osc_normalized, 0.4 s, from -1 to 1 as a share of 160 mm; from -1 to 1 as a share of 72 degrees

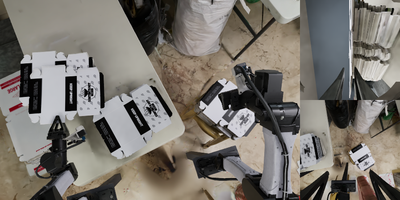R 266 -357 306, 48 -1 -88, -1 -100 1, 92. L 388 334 151, 99 -17 -2, -1 4 -100, 21. Camera 165 -19 1028, 22 -5 -97, -28 -96 -1

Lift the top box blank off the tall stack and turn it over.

[0.000, 0.000, 0.000, 0.000, 0.000, 0.000, -1.00, -0.073, 0.014, -0.001, 0.004, 0.025, -0.002, 0.38]
